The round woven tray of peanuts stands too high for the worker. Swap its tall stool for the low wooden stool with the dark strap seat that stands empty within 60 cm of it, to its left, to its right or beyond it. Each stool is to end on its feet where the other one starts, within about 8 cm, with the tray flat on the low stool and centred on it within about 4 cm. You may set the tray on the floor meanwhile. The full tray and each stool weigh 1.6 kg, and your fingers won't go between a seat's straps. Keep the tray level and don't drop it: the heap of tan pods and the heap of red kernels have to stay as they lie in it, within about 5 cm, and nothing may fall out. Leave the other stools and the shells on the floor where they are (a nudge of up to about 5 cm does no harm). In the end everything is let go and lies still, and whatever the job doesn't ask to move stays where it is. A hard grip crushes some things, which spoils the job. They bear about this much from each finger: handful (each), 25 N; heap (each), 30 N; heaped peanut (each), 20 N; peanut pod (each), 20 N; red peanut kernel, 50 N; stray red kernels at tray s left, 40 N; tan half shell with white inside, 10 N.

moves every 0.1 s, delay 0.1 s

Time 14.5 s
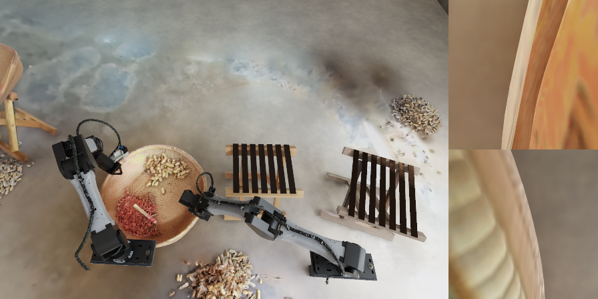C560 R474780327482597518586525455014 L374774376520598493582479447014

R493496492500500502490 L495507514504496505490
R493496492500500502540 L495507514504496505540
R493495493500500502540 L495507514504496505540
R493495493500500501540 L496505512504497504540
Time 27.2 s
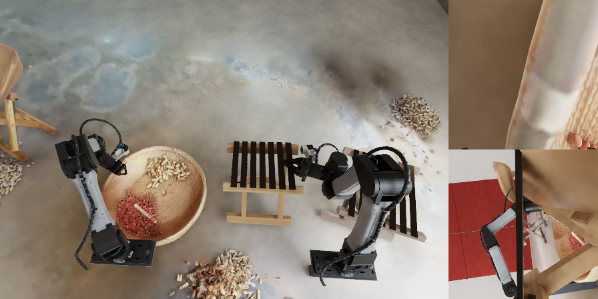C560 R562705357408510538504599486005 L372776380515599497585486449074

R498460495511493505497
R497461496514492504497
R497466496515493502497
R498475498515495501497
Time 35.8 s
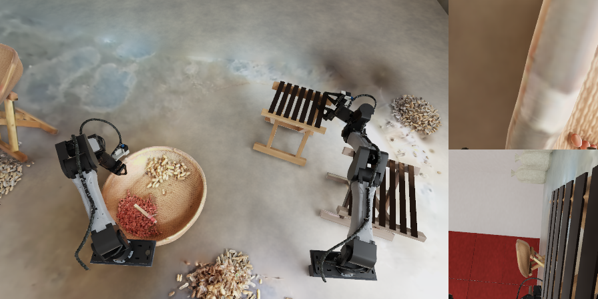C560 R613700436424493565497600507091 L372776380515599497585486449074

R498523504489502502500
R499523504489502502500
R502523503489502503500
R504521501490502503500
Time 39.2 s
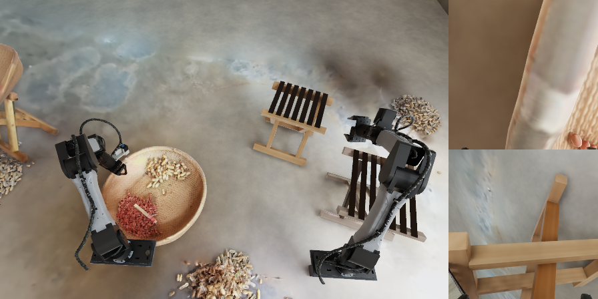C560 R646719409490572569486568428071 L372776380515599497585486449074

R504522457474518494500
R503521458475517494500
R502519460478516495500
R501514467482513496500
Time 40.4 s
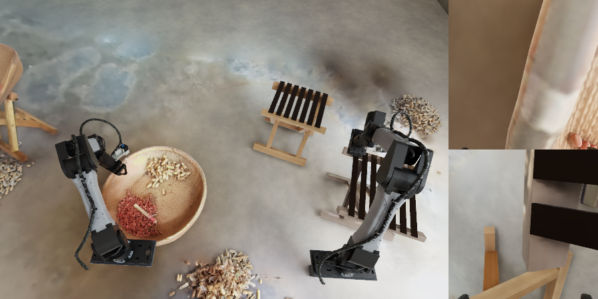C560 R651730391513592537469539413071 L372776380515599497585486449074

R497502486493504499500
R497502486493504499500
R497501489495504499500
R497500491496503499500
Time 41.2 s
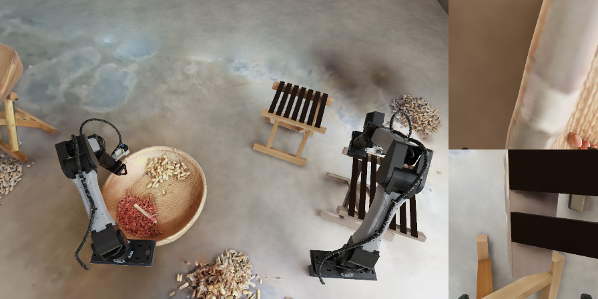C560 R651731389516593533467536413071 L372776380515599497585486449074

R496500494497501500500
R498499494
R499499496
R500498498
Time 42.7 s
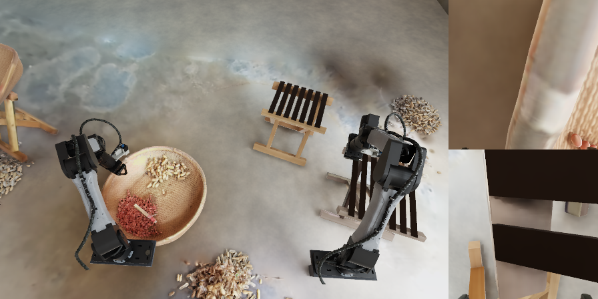C560 R651742389515595529466532412071 L372776380515599497585486449074

R510533514
R510526515
R508525511
R506524505
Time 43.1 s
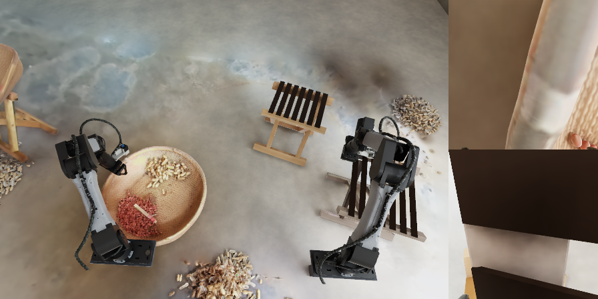C560 R652746392516594530466534412071 L372776380515599497585486449074

R506523503
R506522502499499500460
R506521501499499500460
R506520500499499500460
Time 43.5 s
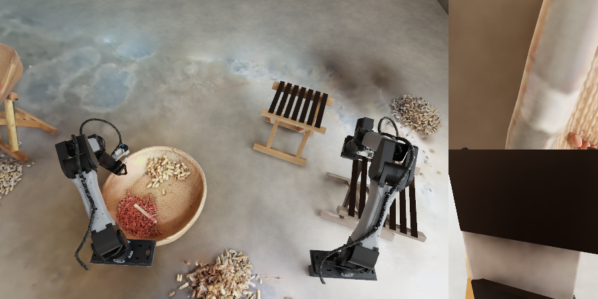C560 R652747393516594531466535413042 L372776380515599497585486449074

R505520499498499500460
R505520499498499500460
R505520499498499500460
R505500502502499499490
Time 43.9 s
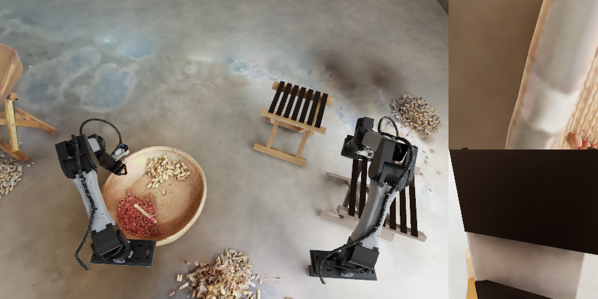C560 R652747394516594531466535413042 L372776380515599497585486449074

R506481505505499498490
R509468510507499497490
R511454516510499495490
R505453509509498496490
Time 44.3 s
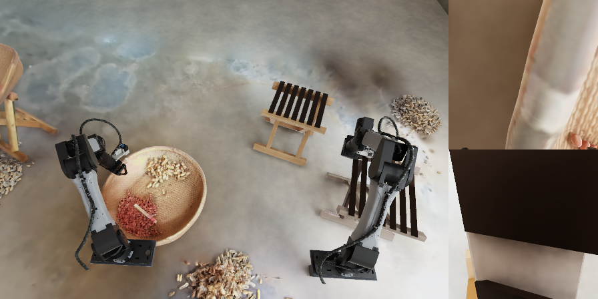C560 R652746394516594531466535413042 L372776380515599497585486449074

R499453500508497497490
R487456490507494497490
R479460485507492498490
R477465484506493498490
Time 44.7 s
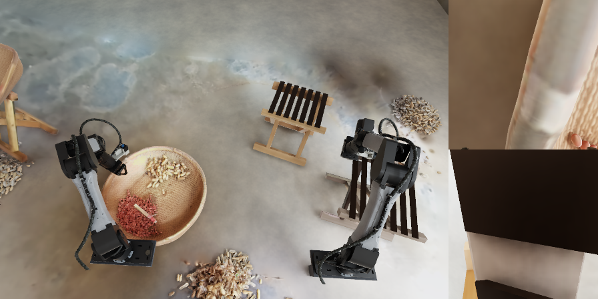C560 R649744391514593534469536412042 L372776380515599497585486449074

R472467489507492498490
R467468494508491498490
R464468496510490498490
R474466501510493499490
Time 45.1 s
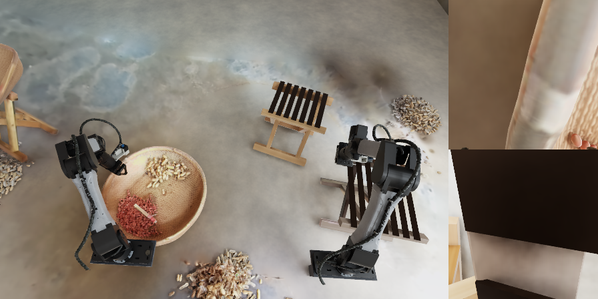C560 R637745382510593535481536409042 L372776380515599497585486449074

R471463508512493500490
R467459514513493501490
R458455516515492501490
R462454520516493502490
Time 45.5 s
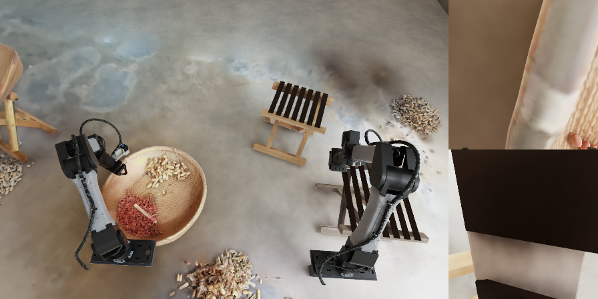C560 R629746377507594534490535407042 L372776380515599497585486449074

R457452523516492502490
R454452525517491503490
R449452526517490503490
R456452527517491503490
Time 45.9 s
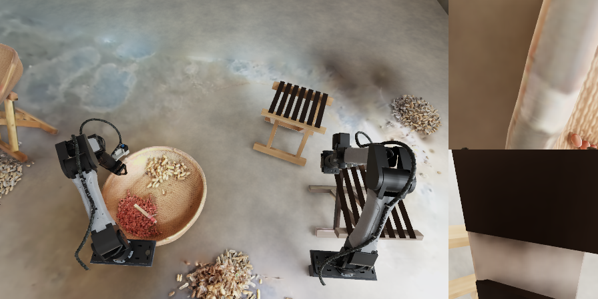C560 R619746375505594535496535406042 L372776380515599497585486449074

R454451528518491504490
R452452527518490504490
R446452525518489504490
R455452528518491504490
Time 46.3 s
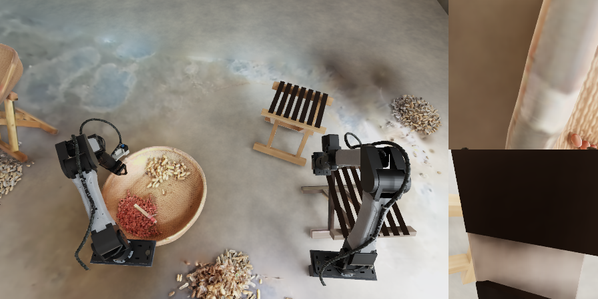C560 R606746373501594535503535406042 L372776380515599497585486449074

R465452530518493505490
R464452528517493505490
R456453525517492505490
R443453521517489505490
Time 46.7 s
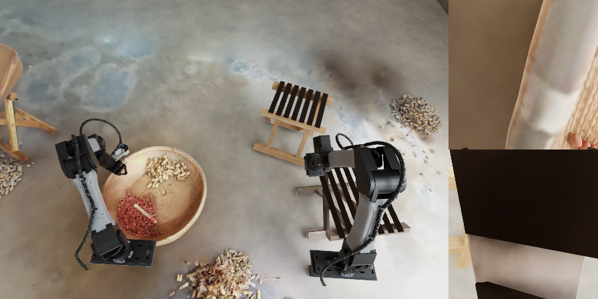C560 R599746372499594535507535407042 L372776380515599497585486449074

R450453522517490505490
R463453525517493505490
R464454522517493506490
R457455518516492506490
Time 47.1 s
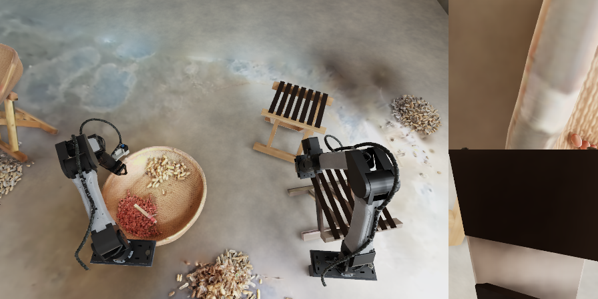C560 R589746369496594535514535407042 L372776380515599497585486449074

R445455513516489506490
R449454517516490506490
R449454514516490506490
R449455512516490507490
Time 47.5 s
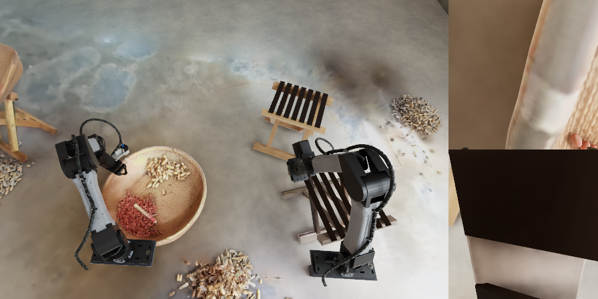C560 R578745365493594534521535409042 L372776380515599497585486449074

R445456509515489507490
R451456513515490507490
R449456512515490507490
R447456511515490508490
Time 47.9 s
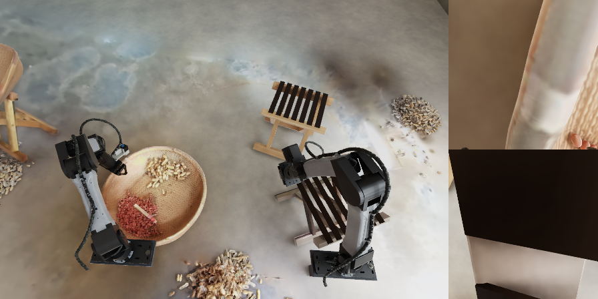C560 R568745361490594533528535411042 L372776380515599497585486449074

R442456507515488508490
R448456510515490508490
R447456510515489508490
R445456510514489508490
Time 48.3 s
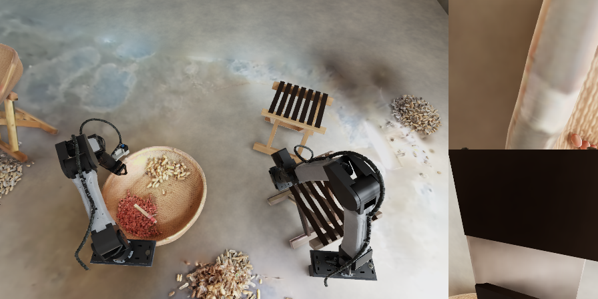C560 R558745356487594533536535413042 L372776380515599497585486449074

R438456509514489508490
R444455513514490509490
R441455516514490509490
R441457517514491508490
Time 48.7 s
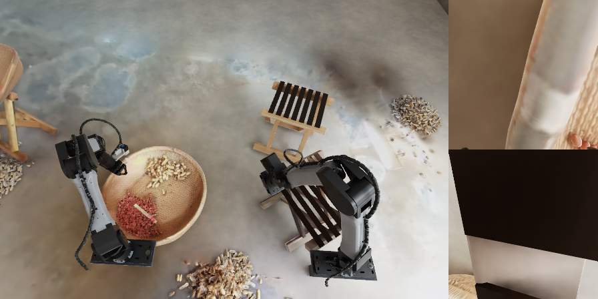C560 R547744350483594531543535417042 L372776380515599497585486449074

R434457517514490508490
R442461518514491508490
R442463518513492507490
R443465520513493506490
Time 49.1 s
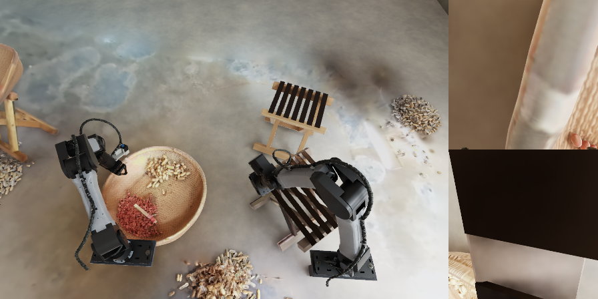C560 R534742348479593531547537420042 L372776380515599497585486449074

R436464522513493506490
R443462521514493507490
R440459523513493507490
R439459526513494507490
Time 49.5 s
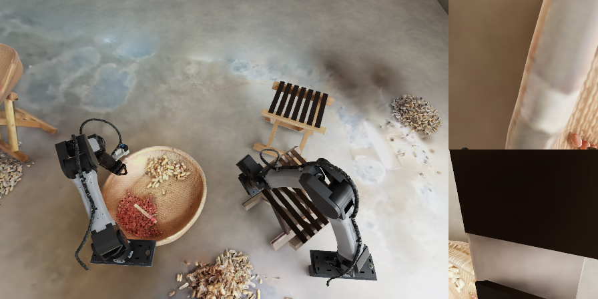C560 R523743349478593530550537422042 L372776380515599497585486449074

R434460530512495506490
R446460525513495506490
R458459519512494506490
R457458522511495506490
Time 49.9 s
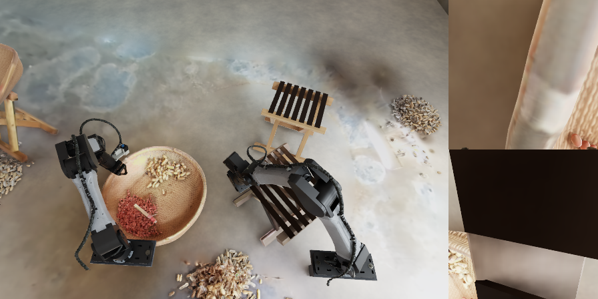C560 R512743352478593531551538423042 L372776380515599497585486449074

R449459530511496505490
R440458536511497505490
R449457526511494505490
R462456516511493505490
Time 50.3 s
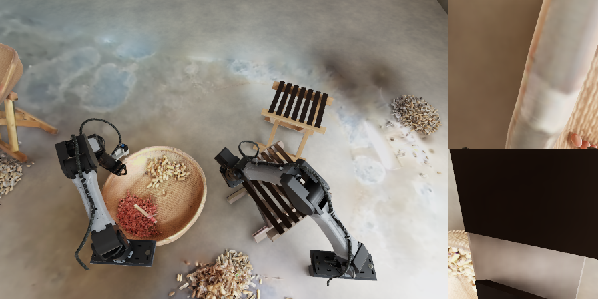C560 R503744359479593531548537421042 L372776380515599497585486449074

R461455519510494505490
R453454529510496505490
R453454529510496505490
R461459522509495504490
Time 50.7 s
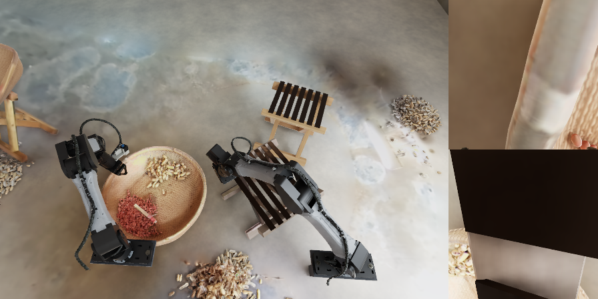C560 R496744364480593532546538420042 L372776380515599497585486449074

R468463517508495503490
R475476511506495501490
R483488505504495499490
R489499499502494497490
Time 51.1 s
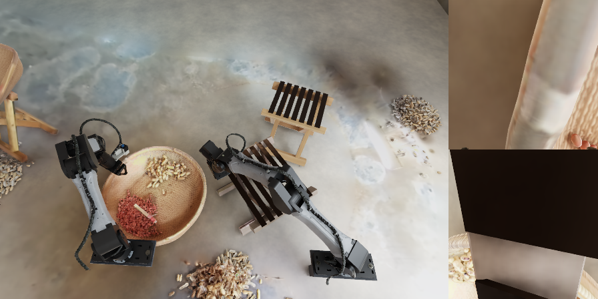C560 R492746367483593533545538419042 L372776380515599497585486449074

R494506498500495496490
R496504498499495497490
R498509496499495497490
R500515494498495496490
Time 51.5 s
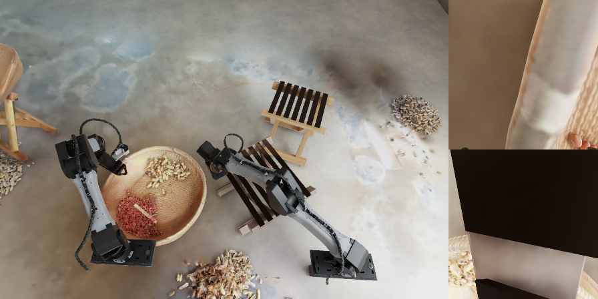C560 R492747368484593533545536418042 L372776380515599497585486449074

R500514494499495496540
R500514494499495497540
R500514494499496497534
R506516493498498496500
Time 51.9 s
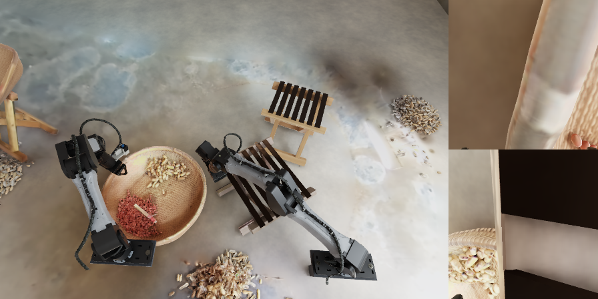C560 R490746368483593533548537420080 L372776380515599497585486449074

R505514494498499496500
R506514494498499496500
R506513495498499496500
R509496490498500497500
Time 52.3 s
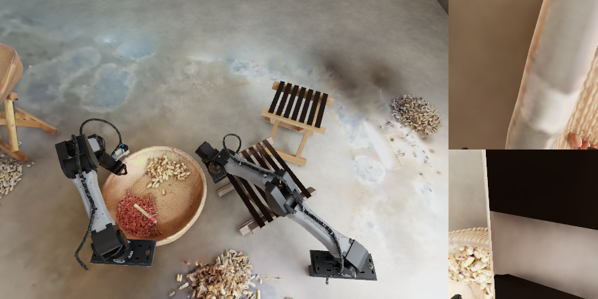C560 R490748367483593532549537421080 L372776380515599497585486449074

R512477486498500497500
R512475489
R505472495
R500471503501502503500
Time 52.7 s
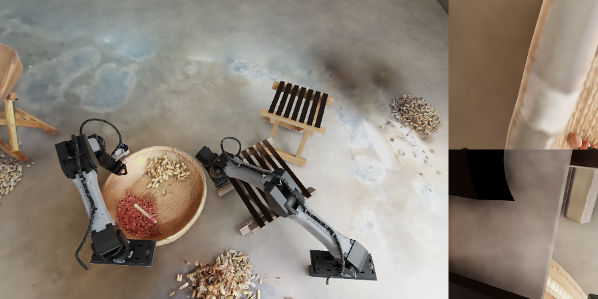C560 R492750362487595530552532421080 L372776380515599497585486449074

R500471503501502503500
R500471504501502503500
R499471504501502502500
R499472504501502502500
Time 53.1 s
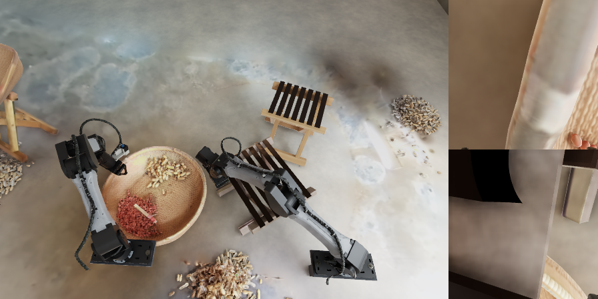C560 R492749362487595530552532421080 L372776380515599497585486449074

R498475504502502503500
R495481504502501503500
R494490504502501503500
R495501503
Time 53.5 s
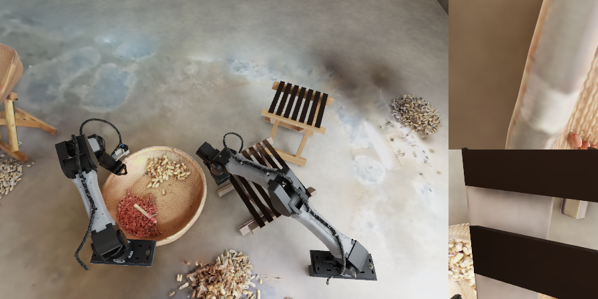C560 R493741363486594530551533420080 L372776380515599497585486449074

R497506502
R497506501
R498508500
R499508500
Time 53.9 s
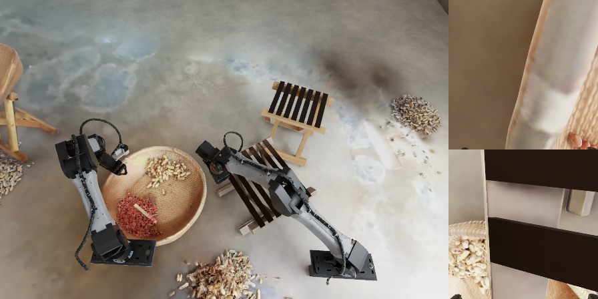C560 R492740363486594531550534420080 L372776380515599497585486449074

R499508500
R500508500
R500508500
R501508499
R501507499
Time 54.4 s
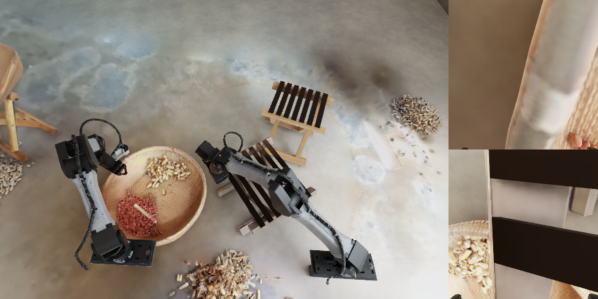C560 R492741364485594531550534420080 L372776380515599497585486449075

R501503499
hold
hold
hold
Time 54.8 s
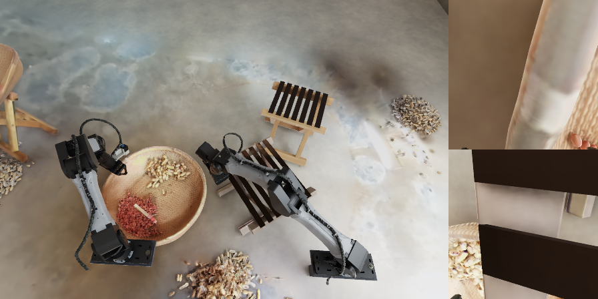C560 R492742363486594531550533420080 L372776380515599497585486449075

R501490499
R502481498
R510464501501499501500
R516446505503499503500
R528431514505499506500
R518434519507498508500
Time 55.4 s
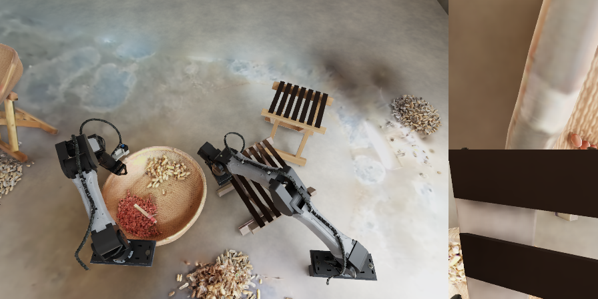C560 R498738362489595529551530419080 L372776380515599497585486449075

R522434526508497511500
R525450525508496509500
R533463519506496508500
R531463520507495509500
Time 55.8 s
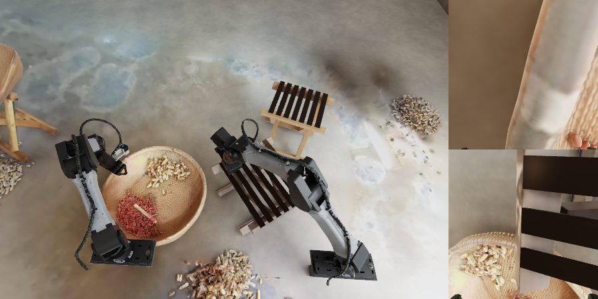C560 R509725370483592535548538421080 L372776380515599497585486449075

R517465515507495509500
R515464515508494510490
R518465516509494510490
R527467514509494509494
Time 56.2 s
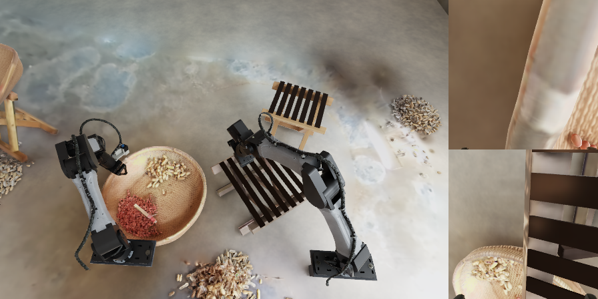C560 R517721375480590538546543422074 L372776380515599497585486449075

R519467514508495509500
R521466516509495509500
R522467516510494509500
R529469513510493509500
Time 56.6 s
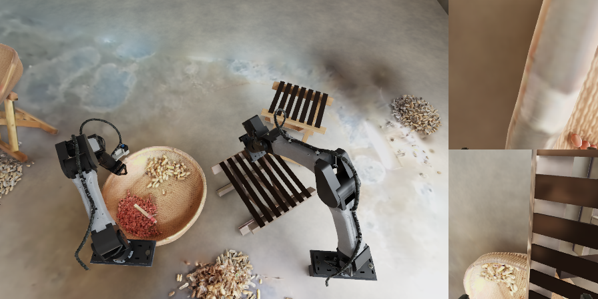C560 R529717380475587542545549425071 L372776380515599497585486449075

R519470510509494508500
R521467514510494508500
R522467514511494509500
R528468513511493509500
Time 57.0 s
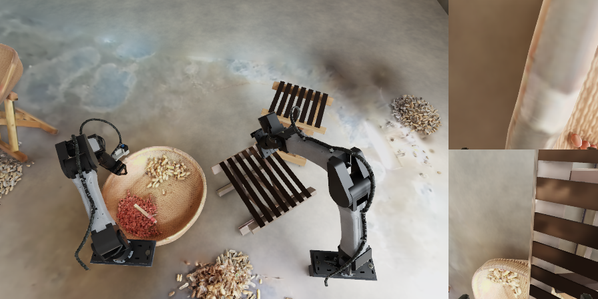C560 R539714384471584545543554428071 L372776380515599497585486449075

R521470510509494508500
R522467513510494508500
R522467512511493508500
R527467511511493508500
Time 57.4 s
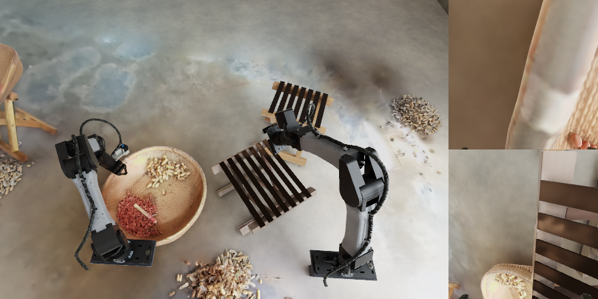C560 R550711388468581549541559430071 L372776380515599497585486449075

R520469509510494507500
R522468512511494507500
R522467511511493507500
R527466511512493508500
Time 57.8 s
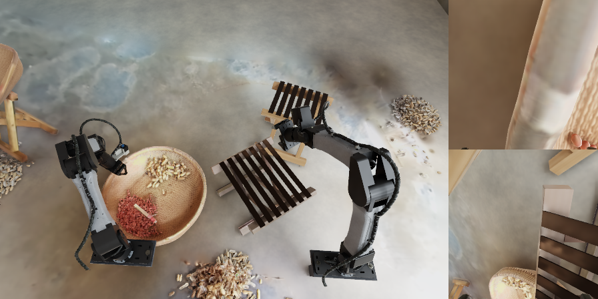C560 R560708392464577552539563433071 L372776380515599497585486449075

R519468508511493507500
R522467510512494507500
R522466511512493507500
R526464512513492507500
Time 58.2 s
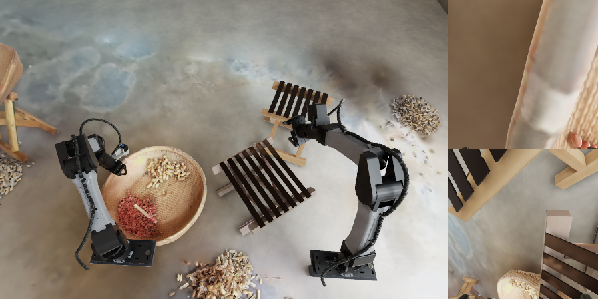C560 R571705396461573556536568436071 L372776380515599497585486449075

R519466509512493506500
R521464512514493506500
R521461514515493507500
R525459517516493508500
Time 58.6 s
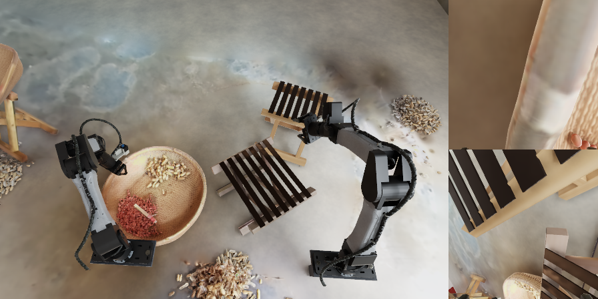C560 R581703399457569558533572439071 L372776380515599497585486449075

R519462515515493506500
R521464516515494506500
R521469515515493506500
R525471517515492507500
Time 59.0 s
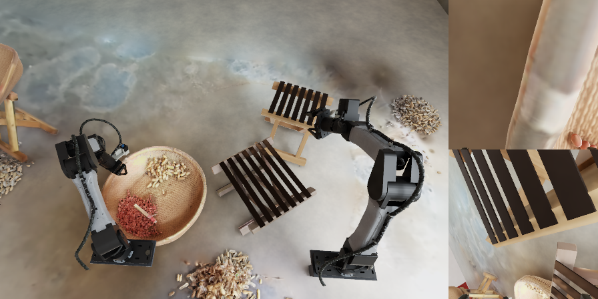C560 R592696403454561564529579446071 L372776380515599497585486449075

R519477514513493506500
R523482515513493506500
R523484514514493507500
R527482518516492508500
